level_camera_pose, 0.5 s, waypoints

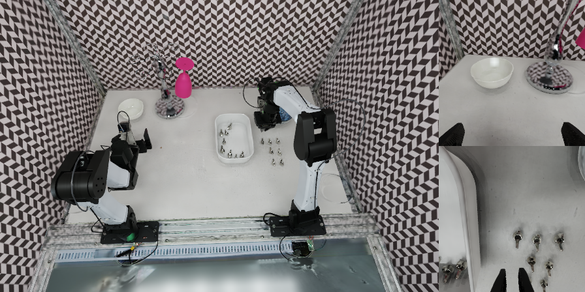R 199 795 585, -2 100 6, 99 1 14, 14. L -341 769 543, -10 19 98, 99 -3 11, 91. Camera 891, 1 85 53, 100 -1 0
R550699396498600506599501514014 L415692386490519598599497511091

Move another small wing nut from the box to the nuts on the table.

R521696399497600506592500539019
